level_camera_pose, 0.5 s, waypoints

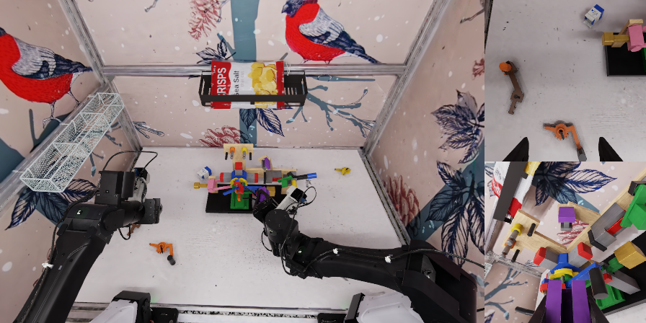R 55 592 426, -19 15 97, 57 82 -1, 30. L -288 584 378, 2 79 61, 100 0 -3, 60. Camera 802, -1 72 70, 100 2 0
R514648356481515597557582499030 L428646344502579561600500497060

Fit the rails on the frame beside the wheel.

R514648372481514597557582499019
